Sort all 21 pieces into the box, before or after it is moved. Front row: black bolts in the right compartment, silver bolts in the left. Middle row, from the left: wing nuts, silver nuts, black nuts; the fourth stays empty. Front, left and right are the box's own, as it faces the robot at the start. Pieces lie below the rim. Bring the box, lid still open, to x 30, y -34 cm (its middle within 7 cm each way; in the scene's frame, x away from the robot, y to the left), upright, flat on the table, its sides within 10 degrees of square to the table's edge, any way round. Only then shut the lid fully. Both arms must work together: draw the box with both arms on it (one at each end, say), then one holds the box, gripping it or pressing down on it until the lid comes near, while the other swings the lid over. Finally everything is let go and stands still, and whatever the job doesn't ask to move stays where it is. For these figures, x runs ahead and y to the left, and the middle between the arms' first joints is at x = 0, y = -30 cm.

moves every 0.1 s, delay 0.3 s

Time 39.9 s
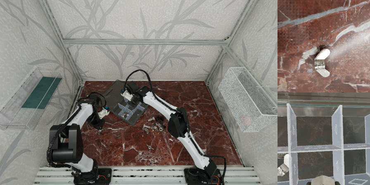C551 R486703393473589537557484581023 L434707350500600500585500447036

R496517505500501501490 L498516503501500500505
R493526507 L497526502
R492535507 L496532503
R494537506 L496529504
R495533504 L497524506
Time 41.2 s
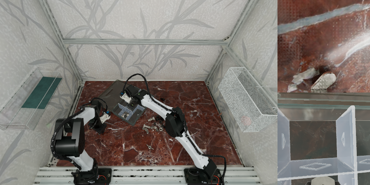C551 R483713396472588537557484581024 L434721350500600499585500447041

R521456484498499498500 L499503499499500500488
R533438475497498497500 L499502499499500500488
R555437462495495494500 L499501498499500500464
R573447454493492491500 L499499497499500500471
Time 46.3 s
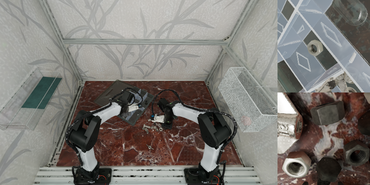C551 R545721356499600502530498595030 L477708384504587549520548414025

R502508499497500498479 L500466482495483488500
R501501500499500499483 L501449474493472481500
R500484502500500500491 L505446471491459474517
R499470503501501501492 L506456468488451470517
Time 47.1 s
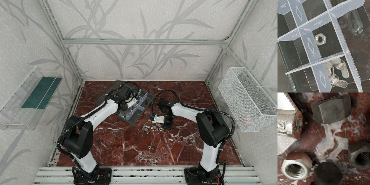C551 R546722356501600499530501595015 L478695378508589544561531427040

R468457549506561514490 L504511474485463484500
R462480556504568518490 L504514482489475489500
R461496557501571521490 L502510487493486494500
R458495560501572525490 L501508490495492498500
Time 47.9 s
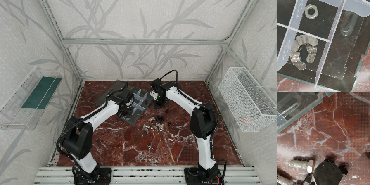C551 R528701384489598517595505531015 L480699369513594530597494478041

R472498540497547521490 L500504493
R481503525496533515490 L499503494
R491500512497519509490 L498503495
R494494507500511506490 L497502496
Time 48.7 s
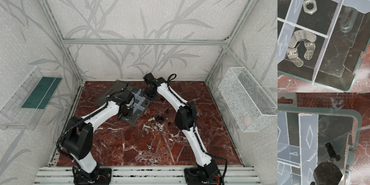C551 R514705405480594527582531452015 L480700367513595529598493479041

R496488506504501503490
R496488506504501503490
R498494504
R498494503
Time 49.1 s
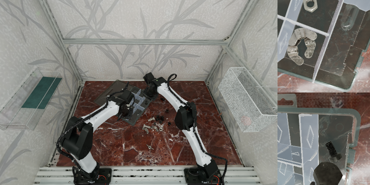C551 R514704406479594527580533450015 L480700367512595528598494479041

R499494502
R499495501
R500495501
R500496500
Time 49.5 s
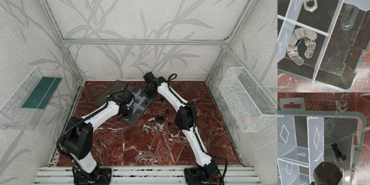C551 R513703407478593529579535450015 L480700367512595528598494479041

R500496500
R500496500
R501497499
R501497499
R500497499
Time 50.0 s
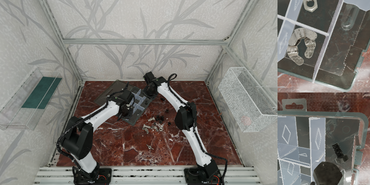C551 R513703407477593530579535450015 L480700367512595528598494479041

R500498499
hold
hold
hold
R499508502499499499490
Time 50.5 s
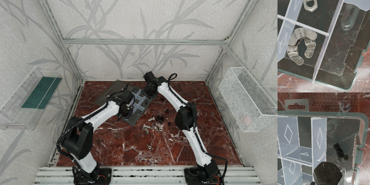C551 R513702408477592531579536450015 L480700367512595528598494479041

R497516504
R495523507
R492531509
R493541507497499498490
R495551504495499497490
R497548501495499496490
R498543500496499497490
R498537499496499497490
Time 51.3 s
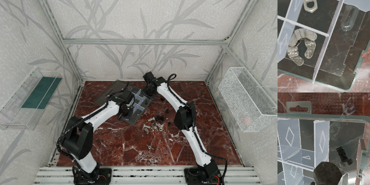C551 R512704409477592531579537450015 L480700367512595528598494479041

R498533499496499497490
R498526500497499498514
R498525500497499498506 L500500499
R500509500500497498505 L505495498500503501500
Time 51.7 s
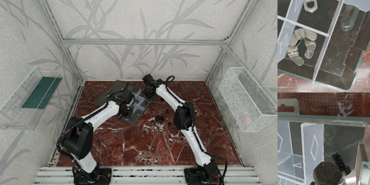C551 R512710409478593530579535450015 L480700367512595528598494479041

R502493498502494499500 L510489497499506502500
R518472497507479495500 L533489491498519505500
R534451496512465492500 L552493483496531508500
R549448501516448488524 L569501473494543511500
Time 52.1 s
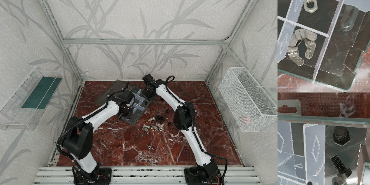C551 R512710410477593530579536451021 L480699367512595528598494479041

R561458508519436485524 L574505468493549512500
R563486512519428480513 L576505468493552512500
R559512510516424477500 L576505468493554510500
R551534507515424477500 L571516469493551508500
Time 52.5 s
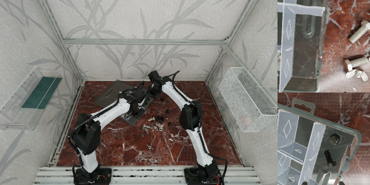C551 R521698409473591532592534482038 L500696365515596524587499450041

R548546508516425479500 L564527469493548507500
R533551504511440485500 L541534474494536506500
R519554500506455490500 L524534480494525505500
R505543498502472495500 L506521486495514503500
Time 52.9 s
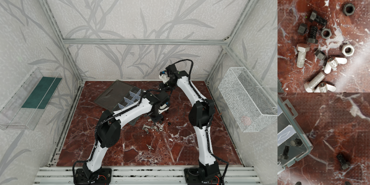C551 R543694416471590533589513545044 L528698358517598514550503414041

R497530497500483498500 L502508493497508501500
R492521497498489500500 L501500495498504500500
R493519497497493500500 L501500495498503499500
R494520496496495501500 L500500495497502500500
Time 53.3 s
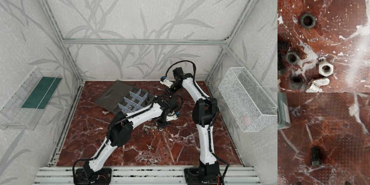C551 R553703417469591528565499576044 L537708353514599506527502404041

R494519496496497501500 L499501495497502500500
R495516496496498501500 L499501495
R496511497497499501500 L499502496
R497505497 L499502497
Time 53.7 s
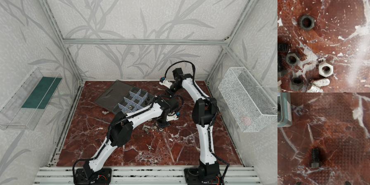C551 R552705417468591528560497580044 L537707353515599506525502403041

R498501498 L499502498
R498499498 L499501499
hold
hold
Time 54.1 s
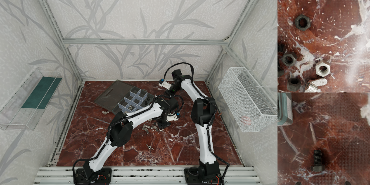C551 R551708417466591525559500580044 L537707352515599504524500403041

hold
hold
hold
R500507499500499499500 L501508501501498500500
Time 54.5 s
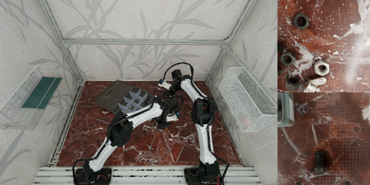C551 R551708417466591525559500581044 L537707352515599503524500403041

R498515499500498499500 L503515501
R497524498500497500500 L503525502501496499500
R495529499501496500500 L502533502501495500500
R496527501502497500500 L501533502501496500500
R497522504503498500500 L503528504501496499500
R498518506503499500500 L504521504502497498500
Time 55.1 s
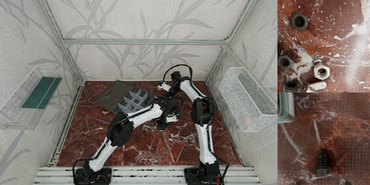C551 R550713415466592522558502581044 L537711352514599503525499403041

R498516506503499500500 L504517504502497498500
R499516505 L502515503501498499500
R499517503 L501514503
R499514502 L500512502
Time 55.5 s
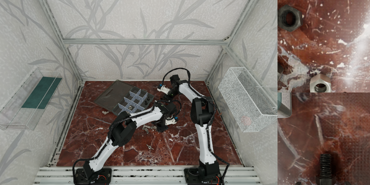C551 R550719414466591522557501582044 L537719352514599503526499403041

R500511502 L499510500
R500508502 L499507500
R500506501 L499505501
R500507501 L498504501501498500490
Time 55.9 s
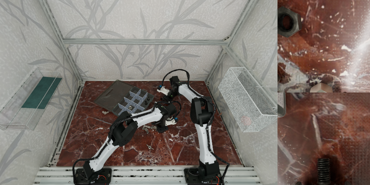C551 R550722415466591523557501582044 L538722352514599503526499403041

R500507500 L498504501501498500490
R500506500 L498502500501498500473
R500504500 L498499500500498500479
R500504499499500500488 L498484500500498500488
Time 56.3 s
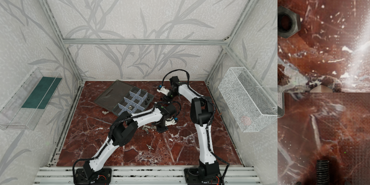C551 R550723415466591524557500582044 L538723352515599503526499404035

R500503499499500500488 L497470501501498499488
R501502499499500500472 L484446508500494500488
R501501498499500499478 L473423518500490500490
R502501498498500499488 L454411534500483499490
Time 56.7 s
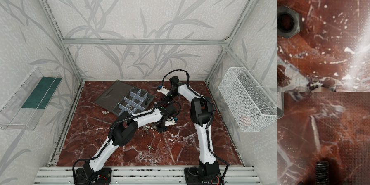C551 R549723416465591524556500583037 L537723352514599504528499404023

R502502498498500499489 L437410545500477500490
R502502498498500499489 L423439549497473503490
R502502498499501499489 L419469548495471506490
R502502498 L420488543493472507490
